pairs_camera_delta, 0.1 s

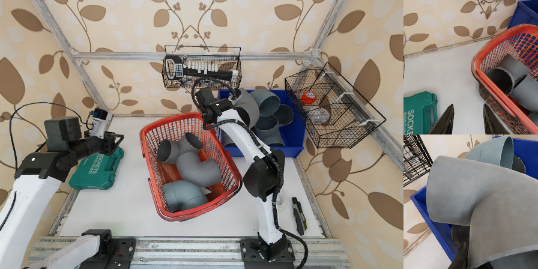R 131 -107 752, 55 -21 81, 70 64 -31, 8. L -319 8 618, 25 -25 93, 95 23 -19, 36. Camera 799, -1 -63 -78

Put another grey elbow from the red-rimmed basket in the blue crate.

R: position x=+7 y=-3 z=+28 rotation rx=-3.1 ry=+5.0 rz=-5.8 grip=-8 | L: position x=+0 y=+0 z=+0 grip=-1
